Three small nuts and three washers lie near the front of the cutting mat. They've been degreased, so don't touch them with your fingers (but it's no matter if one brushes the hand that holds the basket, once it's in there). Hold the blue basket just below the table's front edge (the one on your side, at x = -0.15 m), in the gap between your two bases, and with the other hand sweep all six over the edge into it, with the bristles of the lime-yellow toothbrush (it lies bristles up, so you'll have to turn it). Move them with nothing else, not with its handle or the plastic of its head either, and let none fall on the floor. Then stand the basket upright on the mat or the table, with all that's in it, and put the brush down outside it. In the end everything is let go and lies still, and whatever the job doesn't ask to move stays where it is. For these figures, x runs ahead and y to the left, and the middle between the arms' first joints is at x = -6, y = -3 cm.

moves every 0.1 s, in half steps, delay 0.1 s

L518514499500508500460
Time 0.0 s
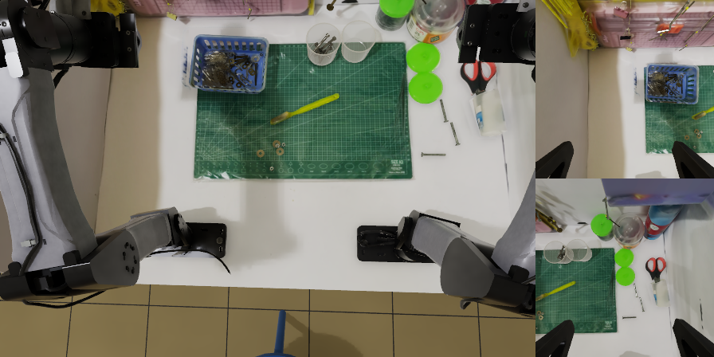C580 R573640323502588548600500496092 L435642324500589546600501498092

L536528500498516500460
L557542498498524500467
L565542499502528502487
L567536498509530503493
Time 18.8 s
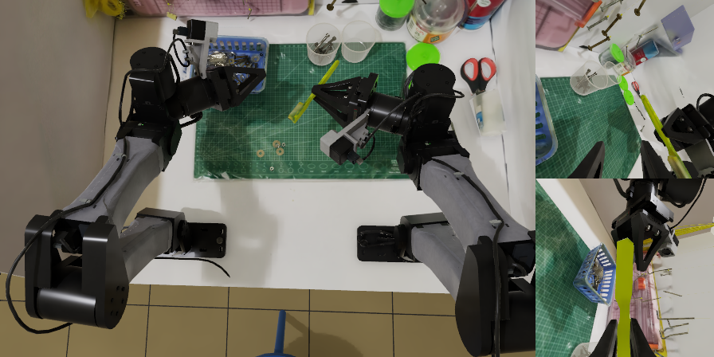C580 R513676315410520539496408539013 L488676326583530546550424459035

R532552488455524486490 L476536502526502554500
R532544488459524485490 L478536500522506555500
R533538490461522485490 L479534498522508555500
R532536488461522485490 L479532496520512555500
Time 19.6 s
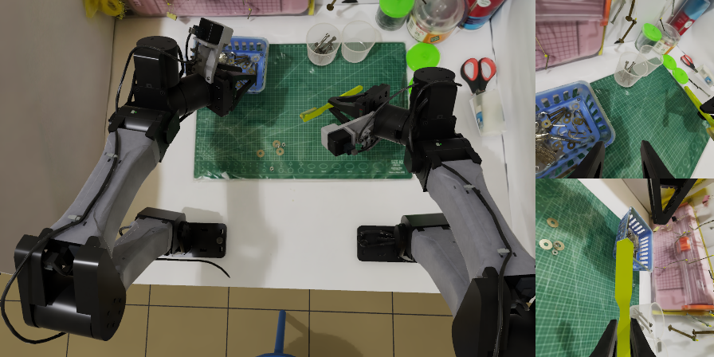C580 R522687314425549545494428569013 L482682327564557551574469441035

R535532478462520482490 L479530494512522555500
R534532476462520480490 L478534492510524555500
R534532474462520480490 L476536492505526554500
R536534471462518480490 L476538490504528554500
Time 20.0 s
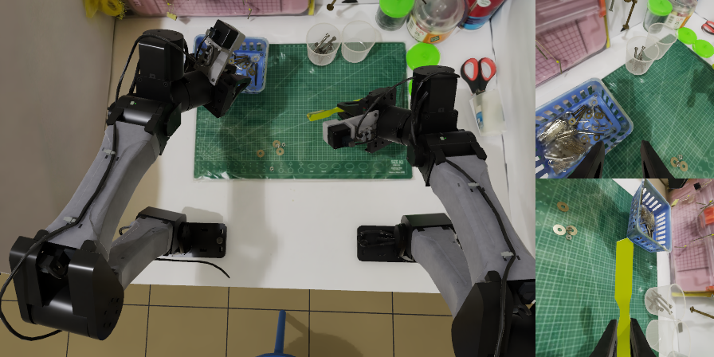C580 R527691314436563544495439579013 L479683328554568550572493431035

R535538467460518481490 L476536490502528555500
R536536465460518479490 L478536490501530553500
R534534463462516478490 L478536488499532553500
R536530463462516478490 L478534488497532551500
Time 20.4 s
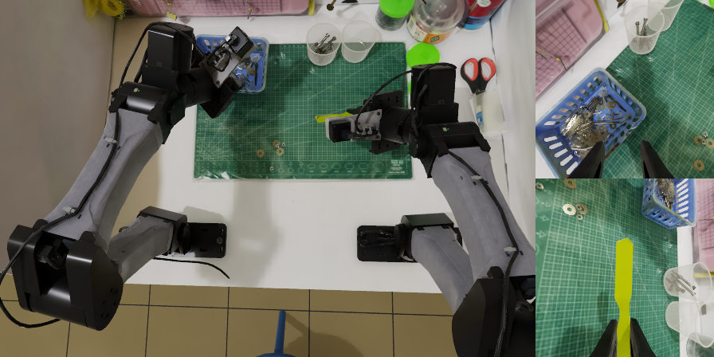C580 R532695312447576539496452588013 L476685328542578546561513422035

R536532461461514476490 L478532488497534551500
R535530457461514476490 L478532488495534550500
R535528455461512476490 L475532486495536550500
R534528453461512474490 L475532486493536550500
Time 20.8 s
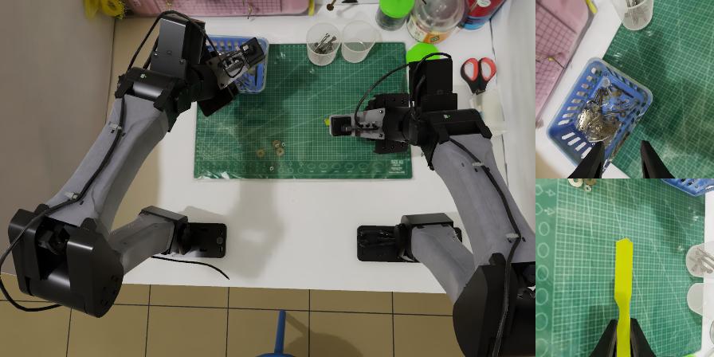C580 R537699310460586531498466594013 L474687328531586541543526414035

R534526451459512475490 L475530484491538550500
R534524449461510474490 L475528484490536546500
R534520451463508476490 L475528484489534543500
R528516454468506481490 L477526484488528537500
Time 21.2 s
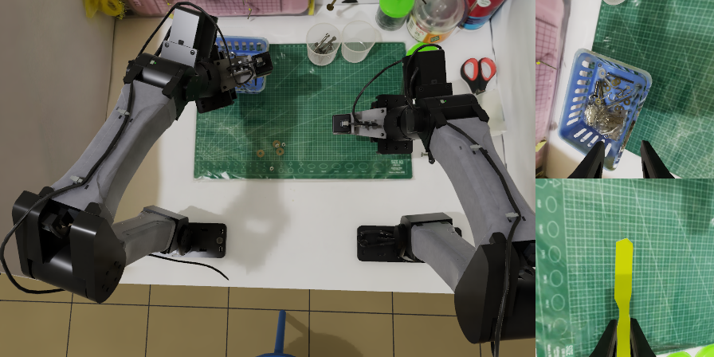C580 R542702307473594519499480598013 L471689328519591537521533408035

R523512455471506485490 L481524485488524533500
R519510456473504486490 L483522485489522528500
R517508458475504486490 L485522484488520526500
R517508458475504486490 L485522484488520526500
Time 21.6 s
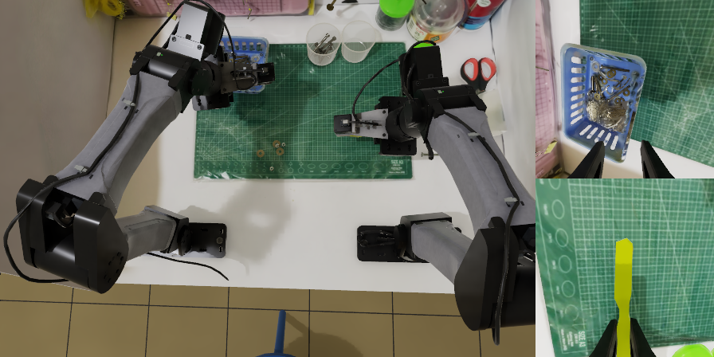C580 R545704305481597512501488599013 L470690328511593534507534406035

R514506463478504492490 L487522486487514521500
R512504463479502494490 L489520486489512518500
R512504463481502493490 L489520486489512518500
R510502466483502495490 L491518485488510514500
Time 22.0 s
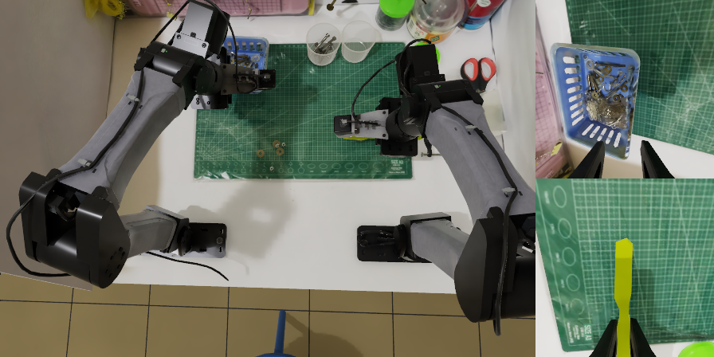C580 R546705303485599508501492600013 L469690328507594533498533406035

R506502466483502497490 L493516485490506512500
R505500469486502499490 L493516485489502508500
R503500469486500499490 L493516485489502508500
R501498469486500500490 L496516487489502506500
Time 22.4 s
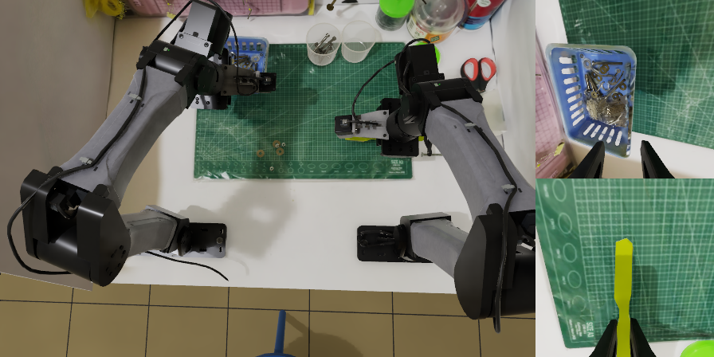C580 R547705303487599507502493600013 L469691328506595532495532406035

R501498469486500500490 L496516487491500506500
R501500473488500500490 L496514489493500505500
R500500480490500502490 L496510491494500503500
R500500486 L497506492
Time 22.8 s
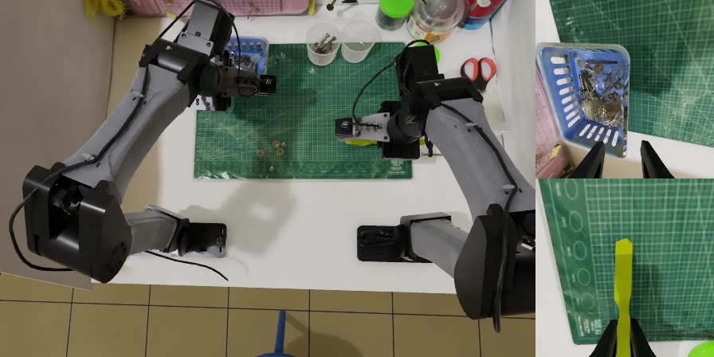C580 R548705300487599502502498600013 L468692327504595530494530405035

R499500492 L497506494
L498504498
L500502500
R496500503
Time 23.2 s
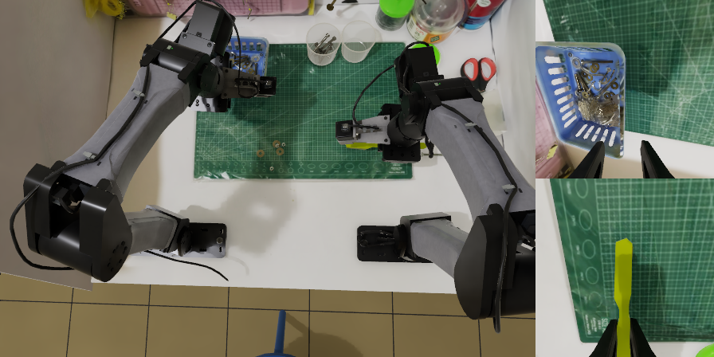C580 R548705299487599500502500600013 L468692326503596528494528404035

R496500503
hold
hold
hold
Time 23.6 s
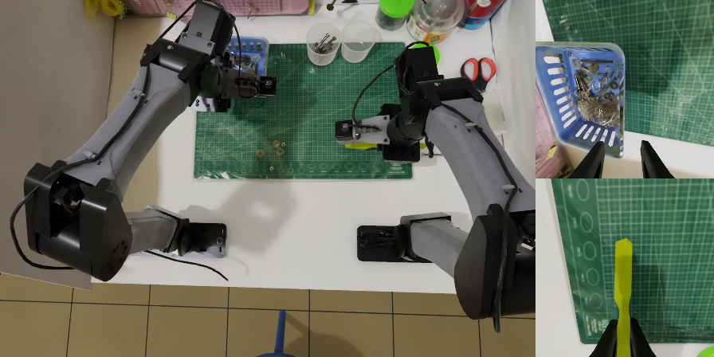C580 R547705299486599500502500600013 L468692326503596528494528404035

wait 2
L503522506502500502500
L506540511
L506544511
L507546515506498499500
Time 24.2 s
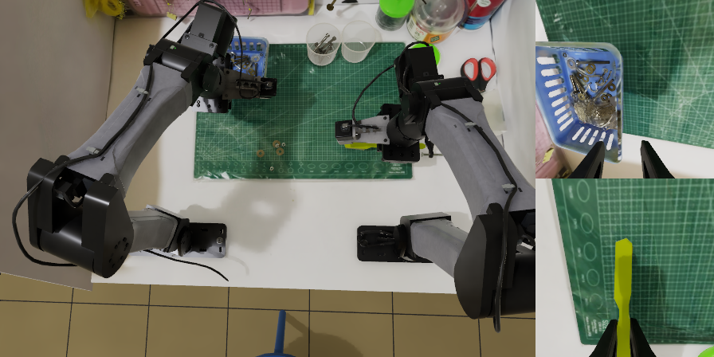C580 R547705299486599500502500600013 L468696326502597526493526404035

L507536519510498498500
L509532519510498498500
L509530519508498499500
L507526519508498497500
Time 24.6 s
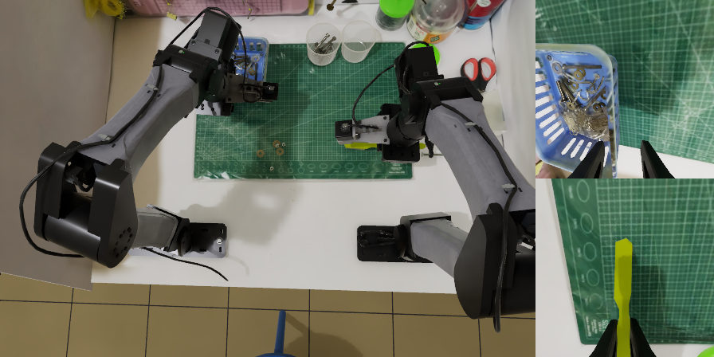C580 R547705299486599500502500600013 L469701327501596527493527404035

L505524515508498497500
L504524513506498497500
L504518511506498497500
L504518511
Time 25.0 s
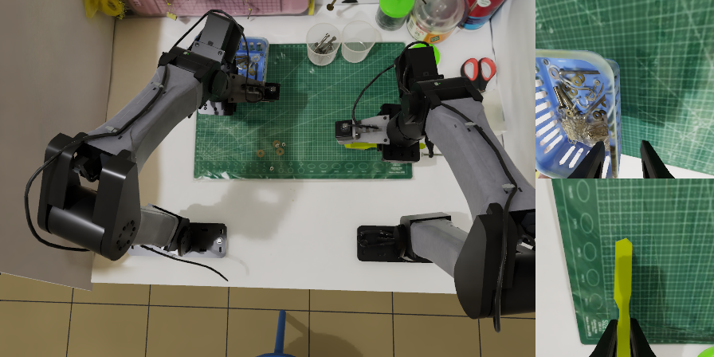C580 R547705299486599500502500600013 L469704329502596527493528404035

L504520509
L501518508
L501514506
L501510506
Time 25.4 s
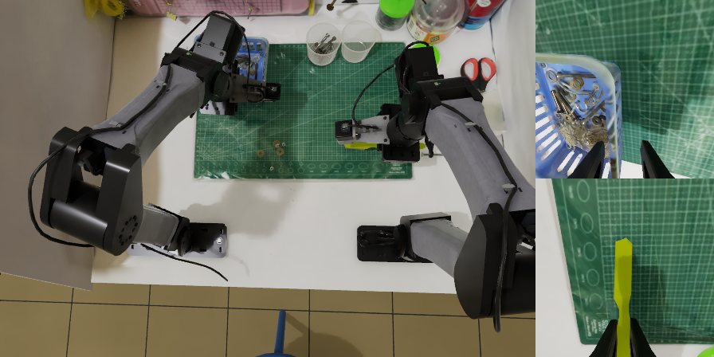C580 R547705299486599500502500600013 L469706329502596528493528404035

L503508506
L503508504
L503508504
L501506504
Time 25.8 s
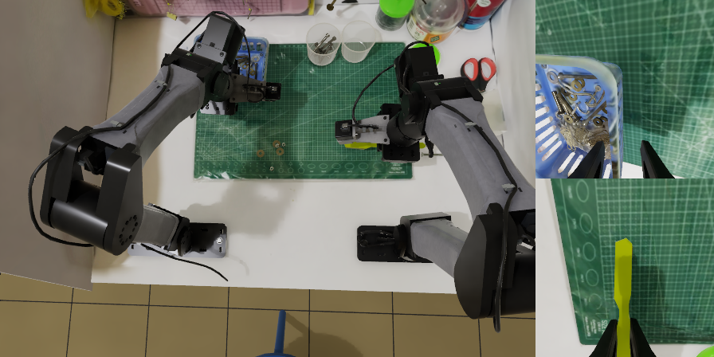C580 R547705299486599500502500600013 L469706329502596529493529405035

L501504504
hold
hold
hold
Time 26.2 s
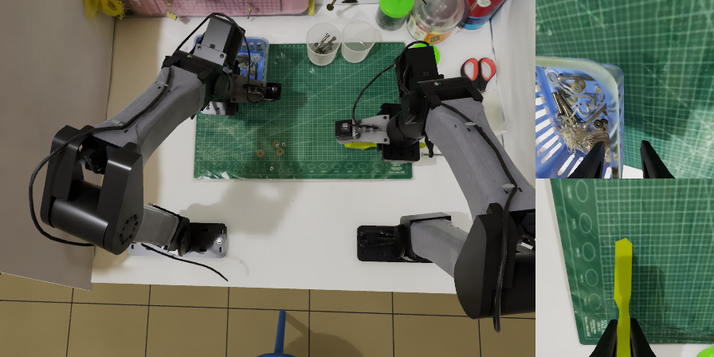C580 R547705299486599501502500600013 L470706330503595530493530405035

hold
hold
L500500498498500500465
L500500498498500500465
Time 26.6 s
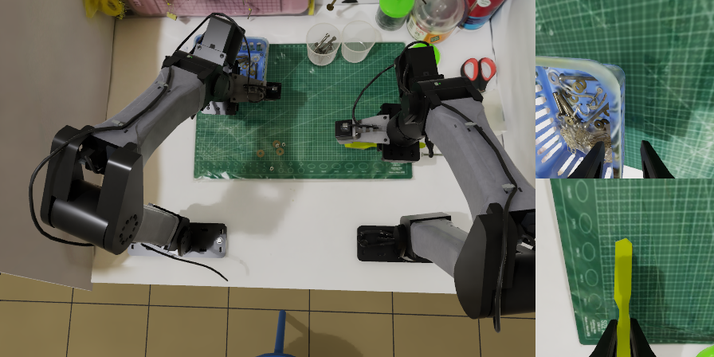C580 R547705299486599501502500600013 L470706330503595530494530405014

L500500498500500500486
hold
hold
hold
